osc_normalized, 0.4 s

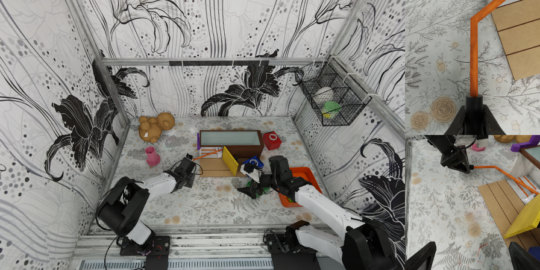R 224 -115 140, 29 78 -56, 93 -35 0, 88. L 297 147 39, 51 -10 -85, -29 -96 -6, 17. Camera -146 69 908, 64 -1 -77, -2 -100 0

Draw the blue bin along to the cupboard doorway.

[0.000, 0.000, 0.000, 0.000, 0.000, 0.000, -0.99, -0.018, -0.002, -0.014, 0.021, 0.061, 0.028, 1.00]
